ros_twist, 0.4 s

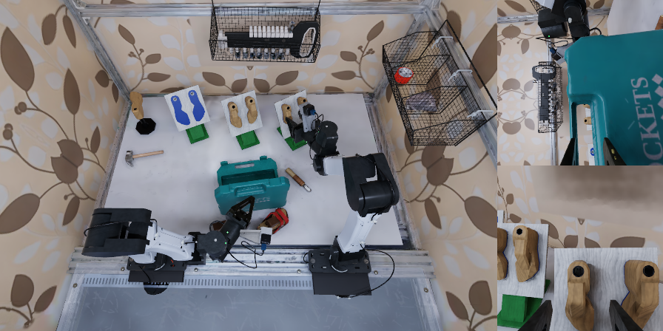R 488 -170 174, 87 48 -12, 49 -87 0, 52. L 150 -12 193, 85 -53 -2, 2 6 -100, 24. Camera -122 -27 947, 47 3 -88, 1 -100 -2

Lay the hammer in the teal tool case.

right_twist: {linear: {x: 0.000, y: 0.000, z: 0.000}, angular: {x: 0.00, y: 0.00, z: 0.00}}
right_gripper: {position: 0.053}
left_twist: {linear: {x: -0.046, y: 0.068, z: 0.134}, angular: {x: -0.13, y: 0.45, z: 0.14}}
left_gripper: {position: 0.042}
